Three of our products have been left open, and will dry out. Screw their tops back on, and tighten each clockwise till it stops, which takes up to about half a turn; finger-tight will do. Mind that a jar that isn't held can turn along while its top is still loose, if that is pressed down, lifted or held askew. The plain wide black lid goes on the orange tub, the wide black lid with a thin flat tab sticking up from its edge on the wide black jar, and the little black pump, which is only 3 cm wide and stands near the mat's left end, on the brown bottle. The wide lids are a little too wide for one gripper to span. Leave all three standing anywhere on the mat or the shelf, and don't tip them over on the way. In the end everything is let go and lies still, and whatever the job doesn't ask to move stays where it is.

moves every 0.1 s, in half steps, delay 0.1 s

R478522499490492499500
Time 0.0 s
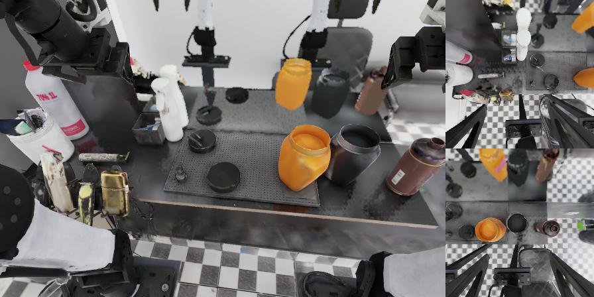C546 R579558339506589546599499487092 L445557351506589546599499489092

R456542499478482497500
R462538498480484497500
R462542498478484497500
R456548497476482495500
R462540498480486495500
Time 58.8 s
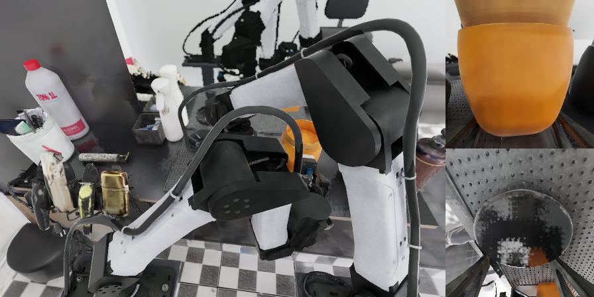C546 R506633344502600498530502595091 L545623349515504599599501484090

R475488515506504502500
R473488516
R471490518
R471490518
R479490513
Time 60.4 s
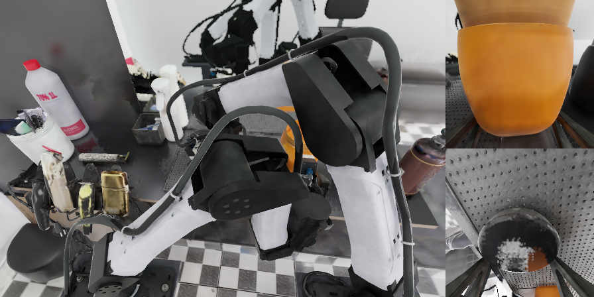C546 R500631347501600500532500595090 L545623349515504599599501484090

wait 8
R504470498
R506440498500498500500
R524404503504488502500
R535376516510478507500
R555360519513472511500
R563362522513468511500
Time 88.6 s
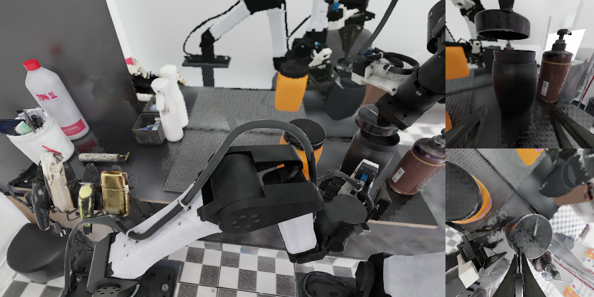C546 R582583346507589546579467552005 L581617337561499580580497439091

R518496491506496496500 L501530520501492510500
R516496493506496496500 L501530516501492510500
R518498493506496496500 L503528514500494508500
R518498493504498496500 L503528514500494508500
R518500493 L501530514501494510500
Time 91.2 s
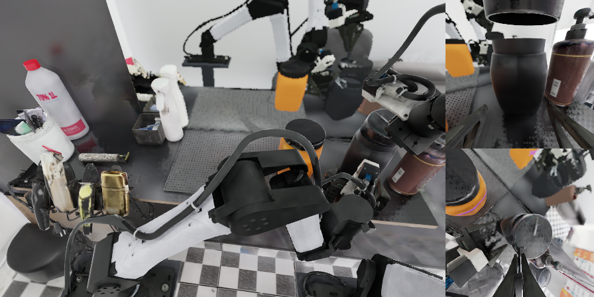C546 R583586339512579561576453545005 L582621341555500584584501445091

R492514498
R494516502
R496520504
R496518502
R496512502
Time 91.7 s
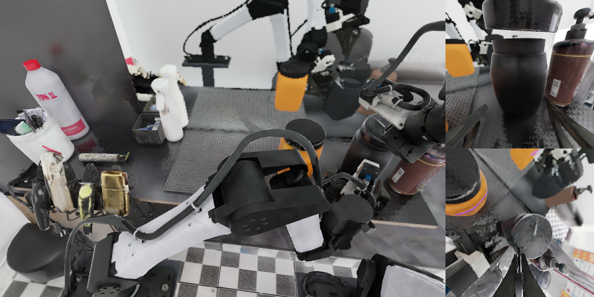C546 R583589339512577563575452545005 L582621341555500584584501445091

R496506502
R496504502
R496504502
R496502502
R496502502
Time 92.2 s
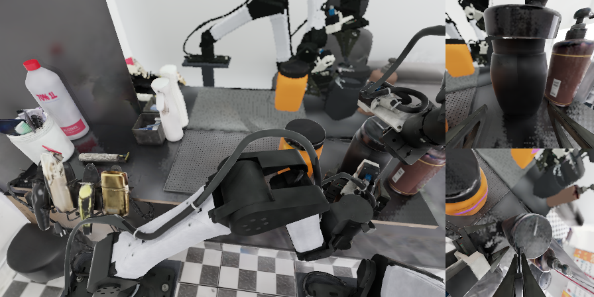C546 R583590339512577562576453545005 L582621341555500584584501445091

R496502502
hold
hold
R503502512498500500500
R505502520496500500500
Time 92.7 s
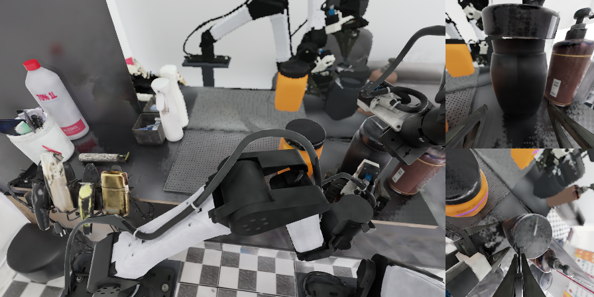C546 R582590339511577562576453544005 L582621341555500584584501445091

R507498524488500503500
R507492522482500505500
R505488514478500505500
R500490508478500505500
R500488504484500503500
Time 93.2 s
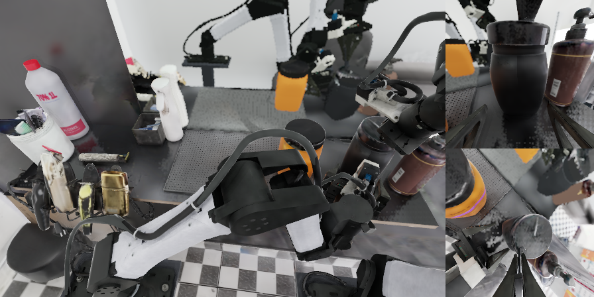C546 R583591342509584553578461549005 L582621341555500584584501445091

R502490502492500500500
R500496500
R500502498
R500508500
R500514500
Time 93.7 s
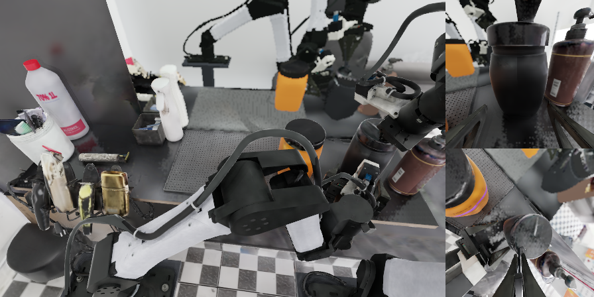C546 R583591343508587549578464551005 L582621341555500584584501445091

R500518500
R498514498
R498512496
R498512496
R498512496
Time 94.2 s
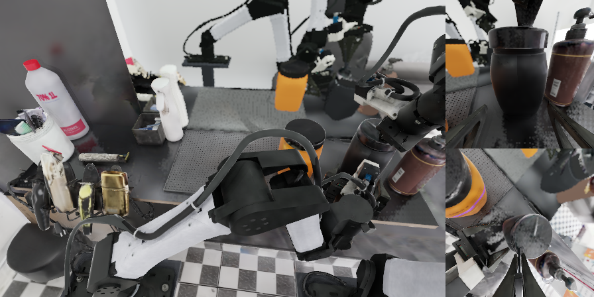C546 R584592343508586550578463550005 L582621341555500584584501445091

R498512496
R498512496
R498510496
R498510496
R498510496496498502540
R498510496496500502540
R500504498498500500523
hold
R502496500
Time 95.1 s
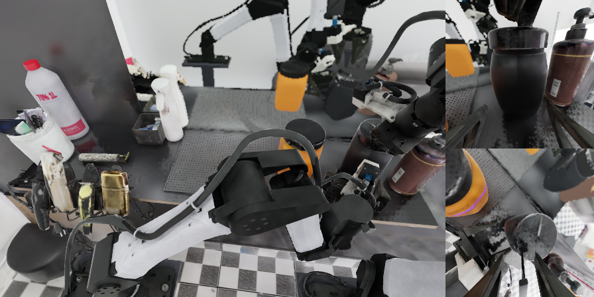C546 R583594343507587548578465551045 L582621341555500584584501445091

R502496500
R502496500
R501468486500498498500
R500442474498496498500
R504410472504496496500
R522394497504482494500 L511504511
R537398510494472494500 L521510523
